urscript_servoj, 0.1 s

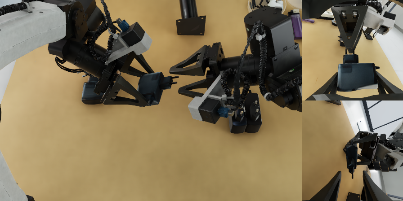R joints 31 98 46 18 -52 -92, 276 10 129, 4 94 -35, 44 30 85, 48. L joints -16 114 75 -65 64 77, 269 78 114, -34 -84 -42, -90 15 42, 77. Camera -4 0 701, 38 10 -92, 3 -99 -10
servoj([0.5402, 1.7065, 0.8001, 0.3106, -0.9054, -1.6125]) # right
rq_move(125) # right
servoj([-0.2751, 1.9926, 1.3119, -1.1270, 1.1190, 1.3498]) # left
rq_move(47) # left

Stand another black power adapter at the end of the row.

servoj([0.5668, 1.7572, 0.8283, 0.3285, -0.8955, -1.6084]) # right
rq_move(124) # right
servoj([-0.2751, 1.9926, 1.3119, -1.1270, 1.1190, 1.3489]) # left
rq_move(58) # left
